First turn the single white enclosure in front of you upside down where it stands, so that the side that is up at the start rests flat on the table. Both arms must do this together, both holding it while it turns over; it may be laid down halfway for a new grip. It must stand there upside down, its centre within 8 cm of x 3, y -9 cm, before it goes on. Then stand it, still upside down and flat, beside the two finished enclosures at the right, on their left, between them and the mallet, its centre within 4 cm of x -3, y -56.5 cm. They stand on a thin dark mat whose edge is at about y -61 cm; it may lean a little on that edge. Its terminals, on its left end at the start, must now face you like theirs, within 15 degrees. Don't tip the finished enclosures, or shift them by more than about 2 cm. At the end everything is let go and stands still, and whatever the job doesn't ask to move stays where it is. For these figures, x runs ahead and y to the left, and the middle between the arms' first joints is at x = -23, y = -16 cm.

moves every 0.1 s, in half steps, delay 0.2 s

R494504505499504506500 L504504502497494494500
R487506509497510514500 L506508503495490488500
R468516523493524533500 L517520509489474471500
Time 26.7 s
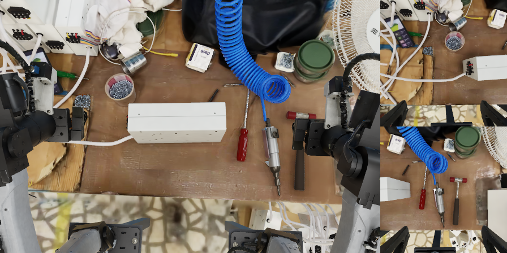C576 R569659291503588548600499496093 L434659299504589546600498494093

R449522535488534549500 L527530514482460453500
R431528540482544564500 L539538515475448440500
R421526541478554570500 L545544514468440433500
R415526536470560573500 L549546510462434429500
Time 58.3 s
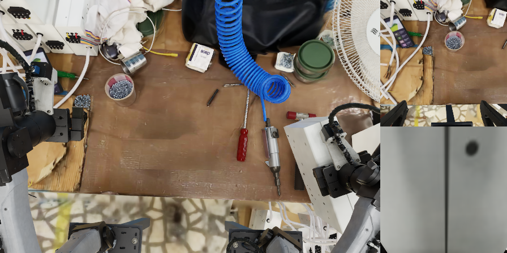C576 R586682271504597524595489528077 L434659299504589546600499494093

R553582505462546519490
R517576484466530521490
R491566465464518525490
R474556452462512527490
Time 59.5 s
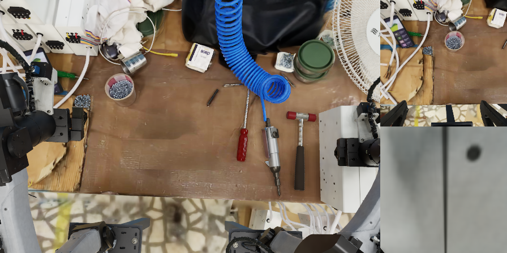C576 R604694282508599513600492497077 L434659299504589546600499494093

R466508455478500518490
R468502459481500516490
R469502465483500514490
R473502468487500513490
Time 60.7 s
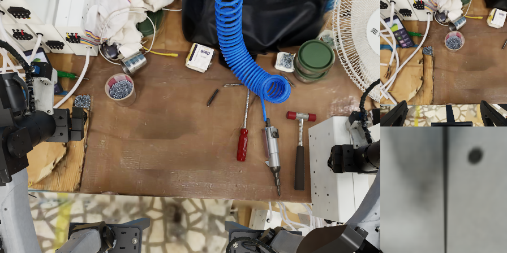C576 R600697275499600500600501496077 L434659299504589546600499494093

hold
R502506502502500500490
R504514504
R504524504
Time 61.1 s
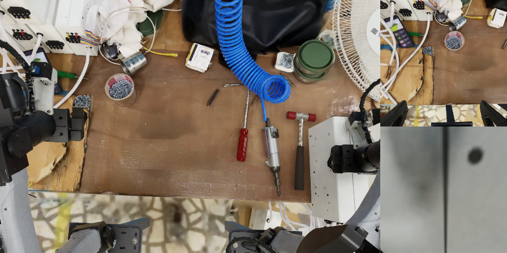C576 R600697275499600500600501496077 L434659299504589546600499494093

R500532504
R500536504
R500532502
R500524504
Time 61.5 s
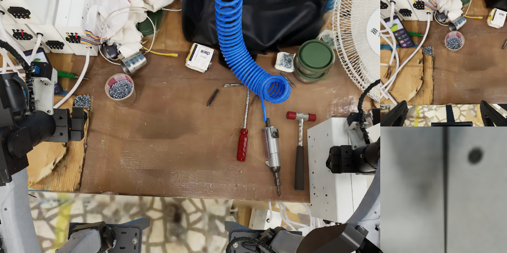C576 R600700275499600500600501496077 L434659299504589546600499494093

R500518504502500498490
R503512506
R502508504
R502506502
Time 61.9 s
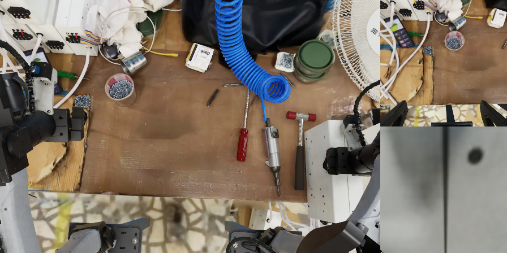C576 R600703275498600499600502496077 L434659299504589546600499494093

R502506500
R500506500
R500508500
R500506500
R500506500
R500506500
R500506500
R500504502
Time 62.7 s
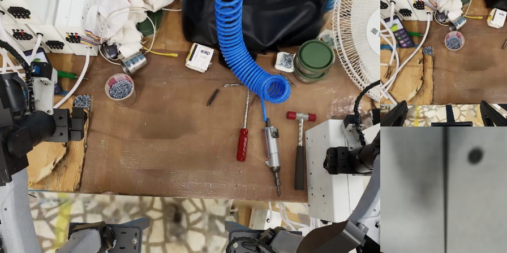C576 R600703275499600500600501496077 L434659299504589546600499494093

R500504502
R500504502
R500504502
R500504502500500502517
R500504502500500502517
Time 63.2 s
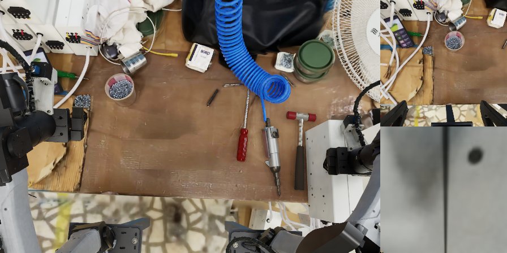C576 R600703275500600500600500496077 L434659299504589546600499494093

R500504502502500502516
R498508504
R498510504
R498510504
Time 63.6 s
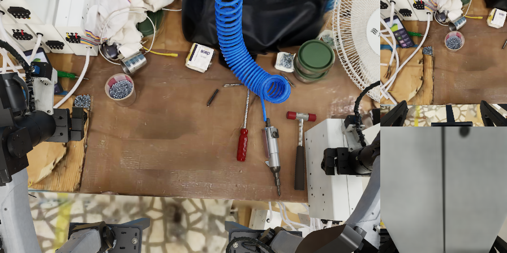C576 R600702275501600500600499496093 L434659299504589546600499494093

R496496502
R496482502
R496446502502498502500
R494414503504498500500
R490394501510498495500
R483390493511500493500
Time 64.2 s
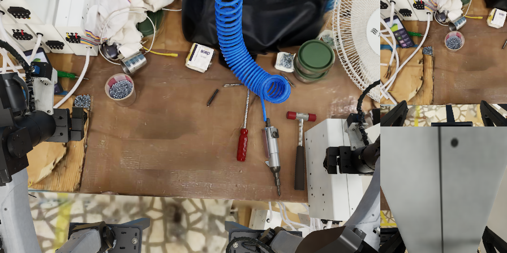C576 R601698276503600502600497496093 L434659299504589546600499494093

R479412488511500493500
R477430486511500493500
R479460490506500497500
R486480495
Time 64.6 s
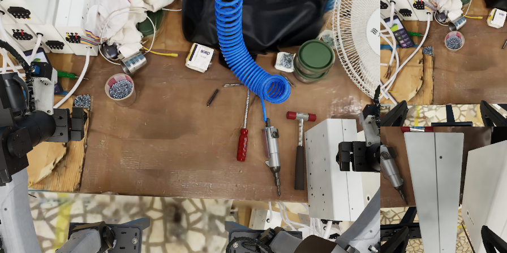C576 R602682276510599510599491496093 L434659299504589546600499494093

R490490501
R492492501
R492492503
R492492503
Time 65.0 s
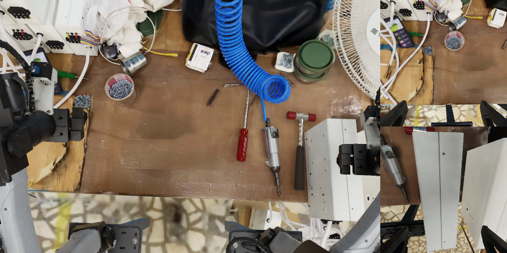C576 R601680275510599511599490496093 L434659299504589546600499494093

R494494503
R496496502
hold
hold
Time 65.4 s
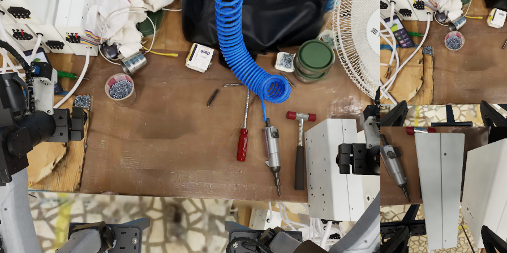C576 R600679275510599511599490496093 L434659299504589546600499494093

hold
hold
hold
hold
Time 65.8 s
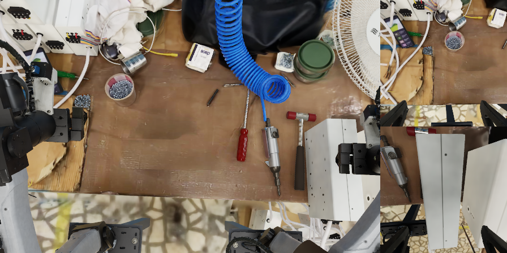C576 R600679275510599511599491495093 L434659299504589546600499494093

hold
hold
hold
hold
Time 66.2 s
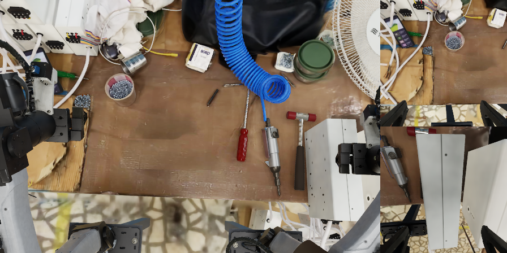C576 R600679275510599511599491495093 L434659299504589546600499494093

hold
hold
hold
hold
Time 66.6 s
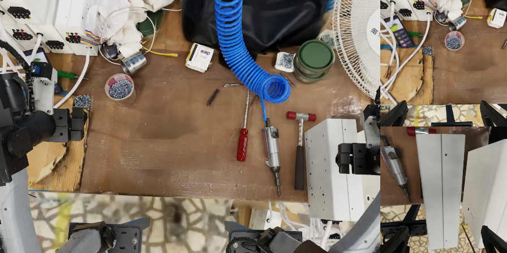C576 R600679275510599511599491495093 L434659299504589546600499494093

hold
hold
hold
hold
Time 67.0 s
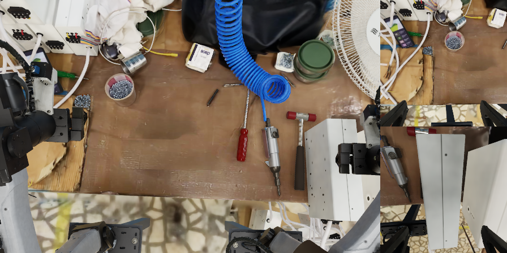C576 R600679275510599511599491495093 L434659299504589546600499494093

done
